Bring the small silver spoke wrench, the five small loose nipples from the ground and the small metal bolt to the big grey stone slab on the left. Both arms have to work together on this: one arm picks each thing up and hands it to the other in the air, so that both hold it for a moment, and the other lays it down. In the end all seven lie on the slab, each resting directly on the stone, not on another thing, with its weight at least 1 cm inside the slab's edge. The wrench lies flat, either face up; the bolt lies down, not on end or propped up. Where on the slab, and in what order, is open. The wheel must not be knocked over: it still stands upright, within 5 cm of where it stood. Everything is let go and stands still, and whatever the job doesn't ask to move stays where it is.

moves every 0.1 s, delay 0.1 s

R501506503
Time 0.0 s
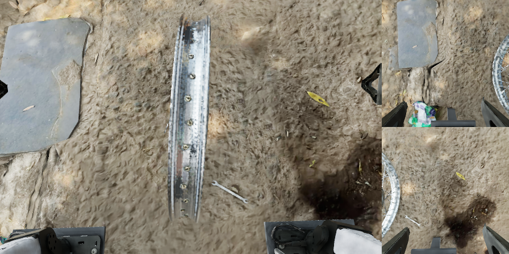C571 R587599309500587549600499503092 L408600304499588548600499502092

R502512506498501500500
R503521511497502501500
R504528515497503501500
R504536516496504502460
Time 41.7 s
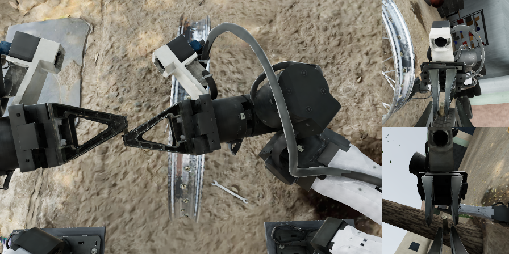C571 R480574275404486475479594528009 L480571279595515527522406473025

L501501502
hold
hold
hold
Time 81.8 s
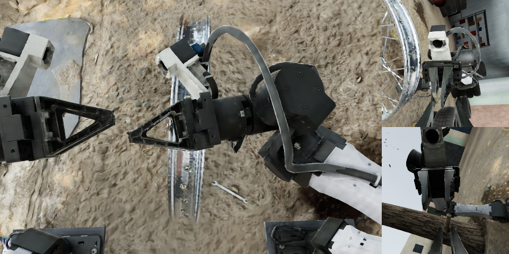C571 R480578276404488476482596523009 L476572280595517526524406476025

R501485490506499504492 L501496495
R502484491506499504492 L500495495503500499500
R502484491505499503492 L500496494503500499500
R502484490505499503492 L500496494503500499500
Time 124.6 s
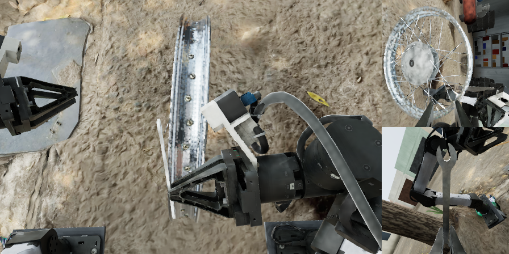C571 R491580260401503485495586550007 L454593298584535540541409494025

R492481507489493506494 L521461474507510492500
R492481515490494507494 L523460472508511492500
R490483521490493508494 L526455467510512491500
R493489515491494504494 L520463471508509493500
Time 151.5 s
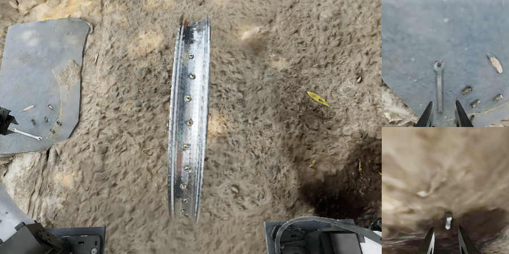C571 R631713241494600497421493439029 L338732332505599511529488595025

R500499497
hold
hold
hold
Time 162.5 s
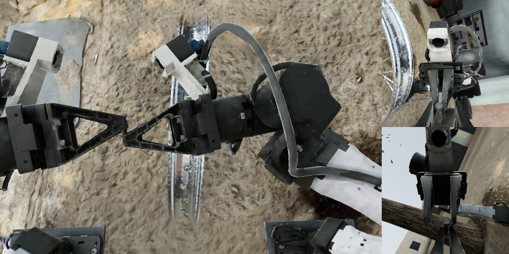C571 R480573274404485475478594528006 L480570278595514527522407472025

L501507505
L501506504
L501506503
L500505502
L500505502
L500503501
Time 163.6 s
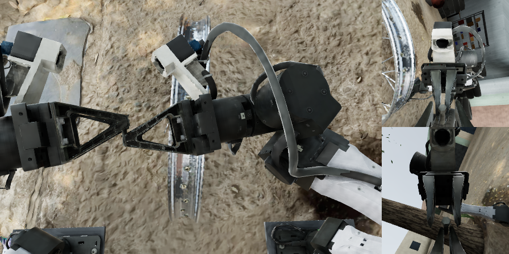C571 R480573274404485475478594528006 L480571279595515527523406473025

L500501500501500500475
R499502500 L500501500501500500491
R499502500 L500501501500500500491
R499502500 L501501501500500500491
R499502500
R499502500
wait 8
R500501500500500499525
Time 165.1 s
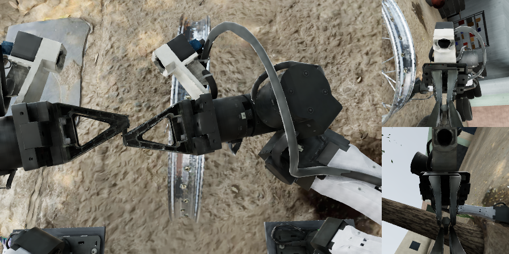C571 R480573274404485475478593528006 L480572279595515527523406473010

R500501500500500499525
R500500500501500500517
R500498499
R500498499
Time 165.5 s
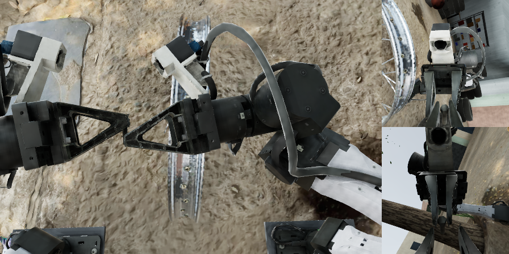C571 R480574274404486475480594527029 L481571279595515528523406473010

R500498499
R506498502 L493503500
R512499505501501501500 L487504500499500502491
R522501511500504501500 L480513505497498504491
R531504516500506500500 L477516508498498504491
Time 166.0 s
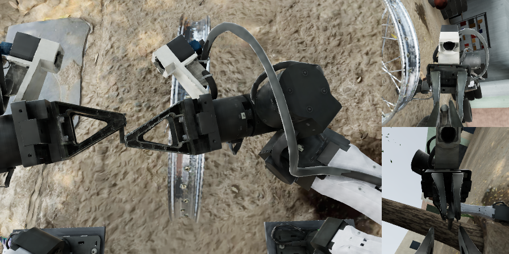C571 R481573275404485475478593529029 L477575281594519530526406478010

R536508521498510499500 L477519512499498504491
R536511524497512499500 L479524513498498504491
R534512525497515499500 L480528514497498505491
R532513526496516498500 L481529516496498505491
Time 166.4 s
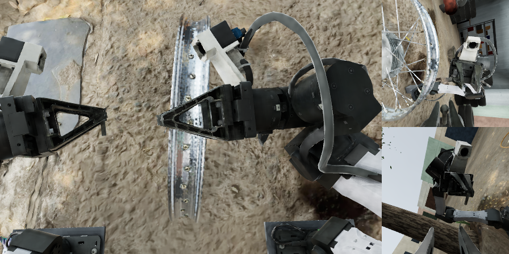C571 R494573283402484489482593533029 L468584287589527536534407486010

R528513523496515498500 L481530518496497505491
R524513523497515499500 L481529518496497504491
R518513521497514499500 L481530518496496504491
R515513519497512499500 L481528516496497504491
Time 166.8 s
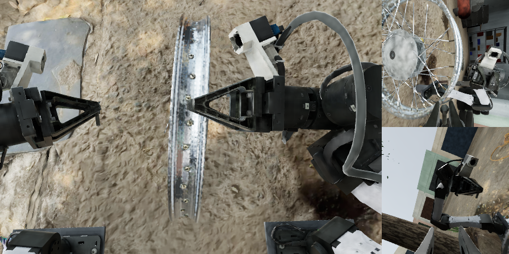C571 R501574288401484501486593534029 L462595294585536539540408497010

R510512514497509499500 L480529516496497504491
R507511511497507499500 L479531517495496505491
R505511509497505499500 L479531517495496505491
R504511508497505499500 L478531517495496505491
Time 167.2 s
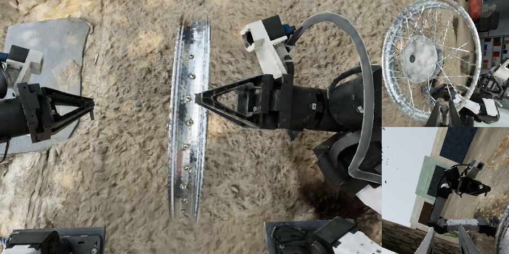C571 R502574289401484504487593535029 L455606300581543540544411507010

R504511508497504499500 L477532517495496506491
R504510508497504499500 L477533517495496507491
R503507506498503499500 L476532517495496507491
R502504504 L475533517495496507491
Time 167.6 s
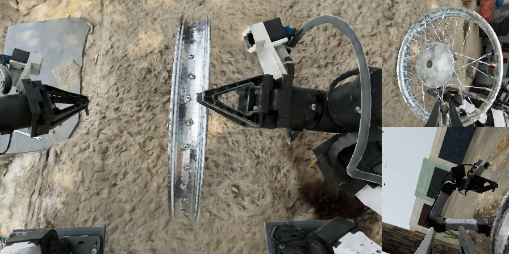C571 R503576291401485507488594533029 L449615306576550541549414515010

R501502502 L475533517495496507491
L475533517495497508491
L474533517495497508491
L474532518495497508491
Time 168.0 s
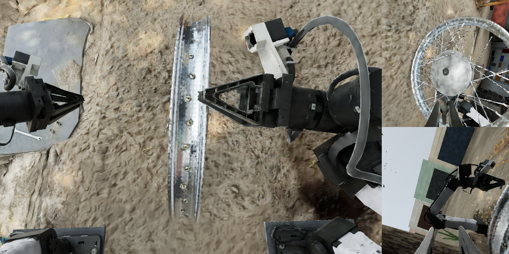C571 R503577291401485508489594533029 L442627311571559539554419524010

L473529519496498509491
L473527521498498509491
L472524524499499510491
L471522526500499510491
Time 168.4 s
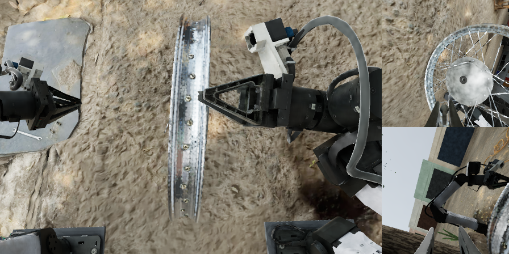C571 R503577291401486508489594533029 L435639315565568534560427532010

L471522527501499510491
L471523526501499510491
L471523526500500510491
L470523526500500510491
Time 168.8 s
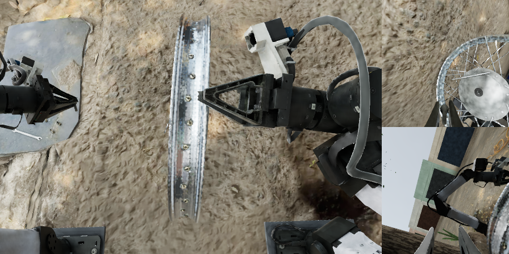C571 R503577291401486508489594533029 L427651322558576531567435536010

L470524527501500510491
L470525526501500510491
L470526525501500510491
L469526525501500511491
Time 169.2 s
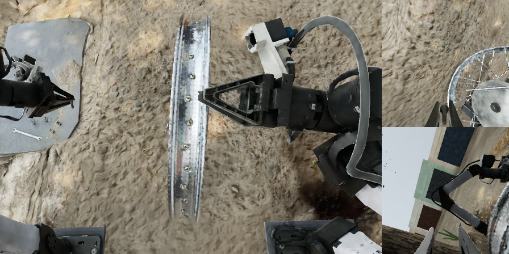C571 R503577291401486508489594533029 L420660328551581529572441537010

L469526525501500511491
L469526525500499511491
L469527525500499511491
L469528525501499511491
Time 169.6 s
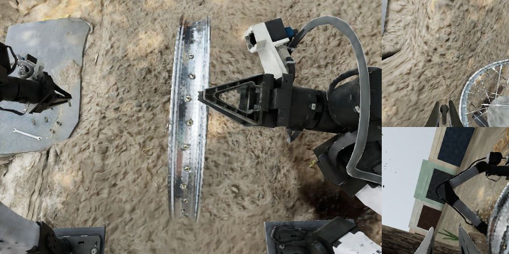C571 R503577291401486508489594533029 L413671334543586526578450538010

L468528525501500511491
L468528524501499510491
L468528524501499511491
L468529524501499511491
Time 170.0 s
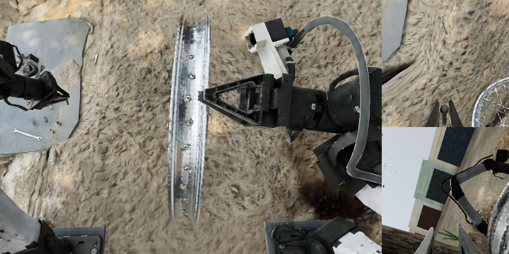C571 R503577291401486508489594533029 L406682340534590526583458538010

L468529524502499511491
L467529524502499511491
L466528523502498511491
L466528524502498512491
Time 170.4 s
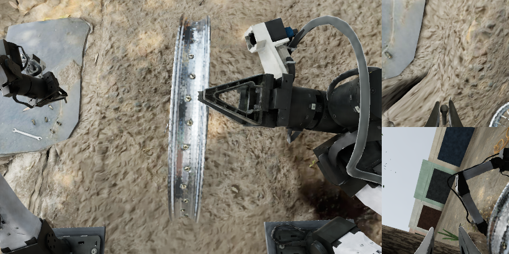C571 R503577291401486508489594533029 L399692346525593526586467538010

L466528524503498512491
L465528524503498512491
L465528523503497512491
L464528523503497512491
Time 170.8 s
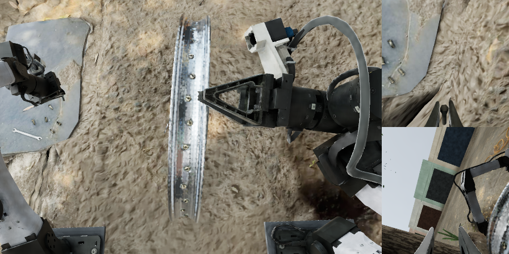C571 R503577291401486508489594533029 L390704354512595530590477538010

L464527523503497512491
L464527524504496512491
L463528524504496513491
L463528522504496513491
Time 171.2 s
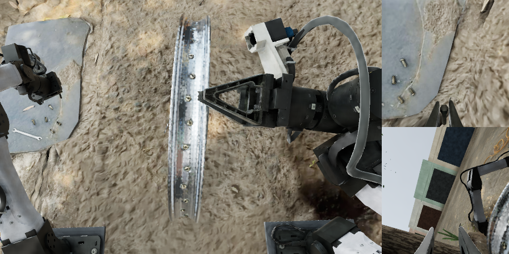C571 R503577291401486508489594533029 L383712360502594533591484539010

L464529521504495513491
L464529520505495512491
L465530519505494512491
L467529516505494511491
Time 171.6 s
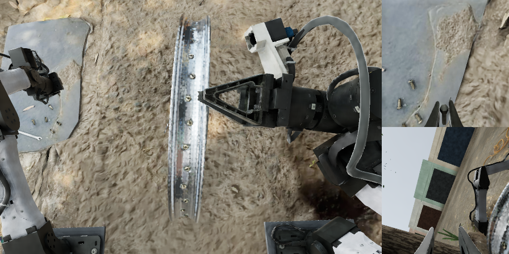C571 R503577291401486508489594533029 L375723367490592539591493541010

L473521511503495508491
L477519508502496506491
L479516509503496506491
L480516509504497505491
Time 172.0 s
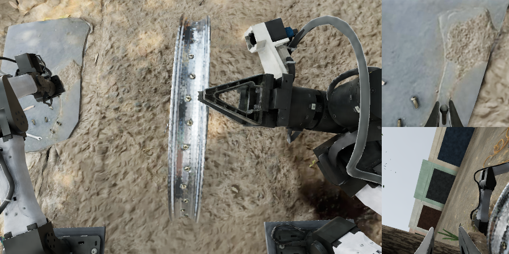C571 R503577291401486508489594533029 L371730370483590541590497544010

L483516505503497504491
L485512503502497503491
L486509503502498503491
L487507504502498503491
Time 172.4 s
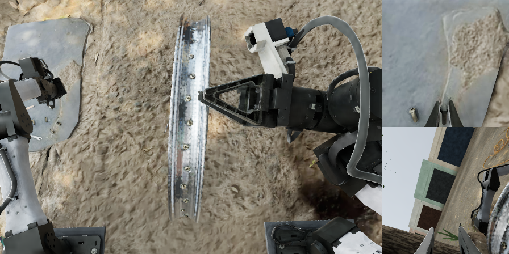C571 R503577291401486508489594533029 L369735371480589542590499544010

L487507504502498502491
L488509502501498502491
L488509502501498502491
L488508502502498502491
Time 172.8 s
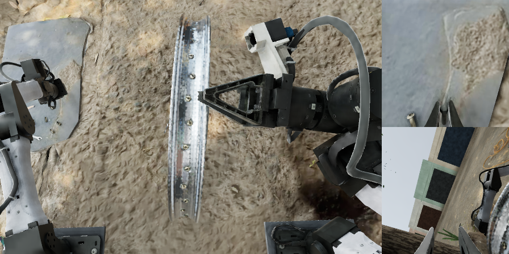C571 R503577291401486508489594533029 L369738371479589542589500545010

L489505502502498502491
L489502502
L489501502
L489501502
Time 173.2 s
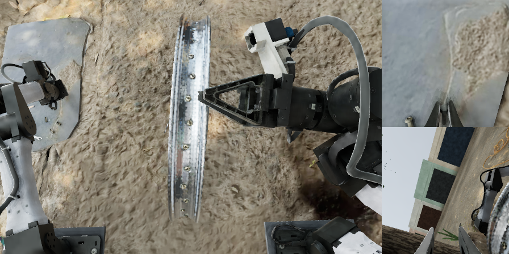C571 R503577291401486508489594533029 L368739371479588542589500545010

L489500502
L491501501
L494500501
L498500501
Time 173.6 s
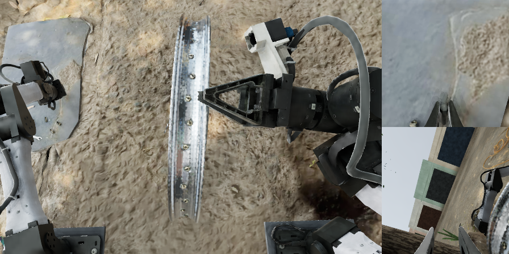C571 R503577291401486508489594533029 L366739371477587543589500546010

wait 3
L501501501
L500502501
L501502500
L501502499
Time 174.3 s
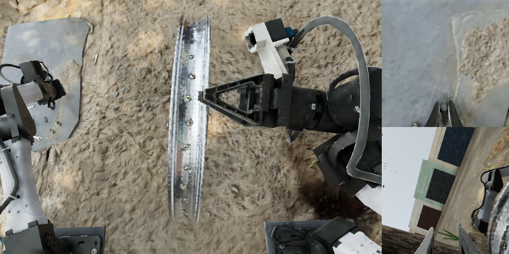C571 R503577291401486508489594533029 L366739372477587543589500546010

L501501500499500500517
L501501500499500500517
L501501499499500499513
L502502498
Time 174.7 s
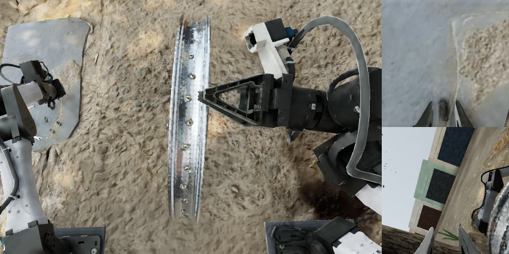C571 R503577291401486508489594533029 L365739372477587543588501547025

L502502498
L502501499
hold
hold
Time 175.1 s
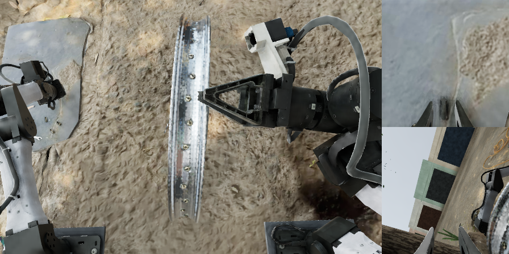C571 R503577291401486508489594533029 L366739372477588542588501547025

L501496501
L500491503
L498483506
L497474510
L497462511504500501500
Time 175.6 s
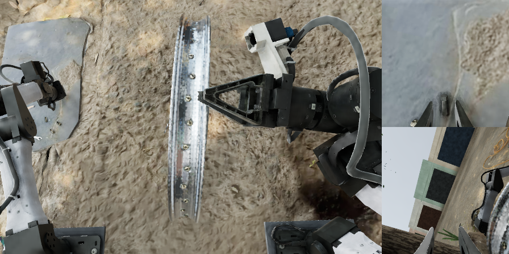C571 R503577291401486508489594533029 L366741369479590538588501547025

L496449512505500502500
L498437509505500502500
L499431508506500502500
L502434501506500502500
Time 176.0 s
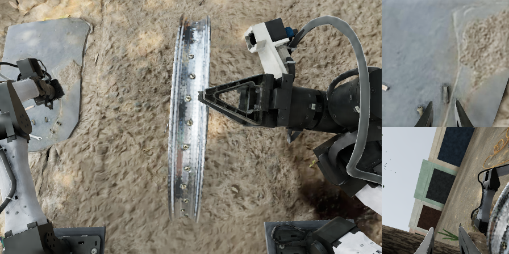C571 R503577291401486508489594533029 L367731368478590538588501547025

L505441493505500501500
L506453490504500501500
L507461492504500501500
L504469498504500501500
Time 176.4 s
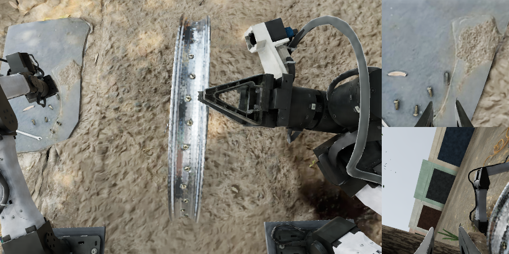C571 R503577291401486508489594533029 L369720363478590539588501547025

L502474503504500501500
L501476507505500501500
L501476507505500501500
L500476508505500501500
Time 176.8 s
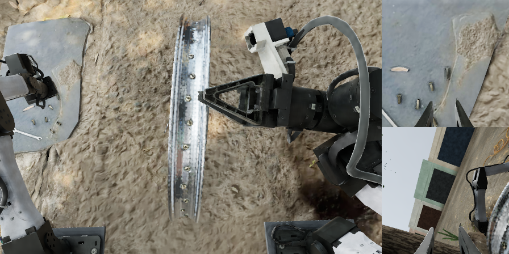C571 R503577291401486508489594533029 L369720362478590538588501547025

L500475509505500502500
L499477510505500502500
L500484507503500501500
L502495502
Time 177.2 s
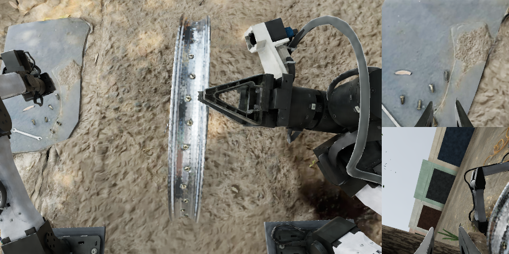C571 R503577291401486508489594533029 L368714365477587543589501546025

L502503497
L502505496
L501504497
L500502498
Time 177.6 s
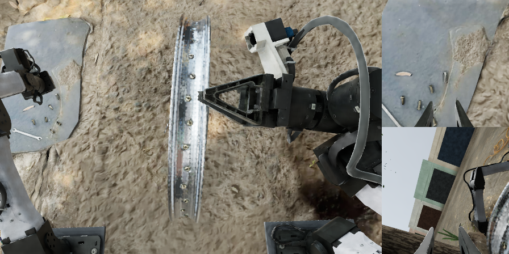C571 R503577291401486508489594533029 L369714365477587543589501546025

L500502499
L500502499
L500502499
L500502499
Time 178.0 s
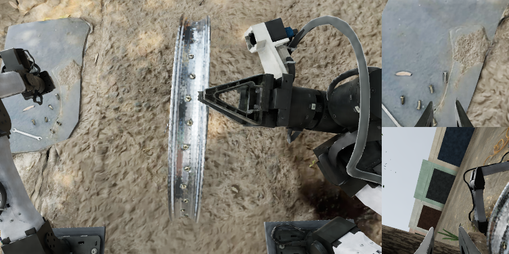C571 R503577291401486508489594533029 L369714365477588543588500547025

hold
hold
hold
hold
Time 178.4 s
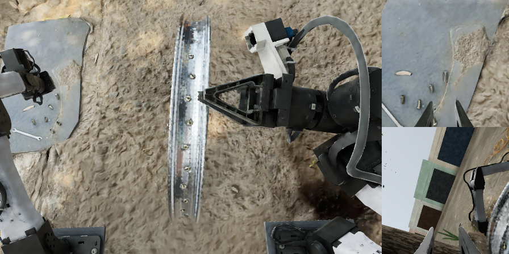C571 R503577291401486508489594533029 L369714365477588542588500547025

hold
hold
hold
hold
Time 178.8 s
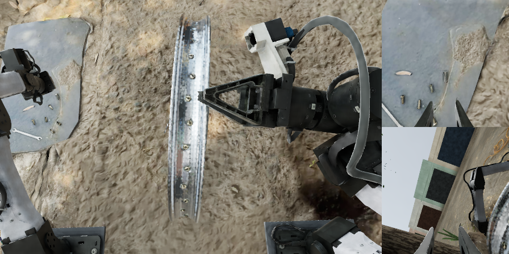C571 R503577291401486508489594533029 L369714365477588542588500547025

done
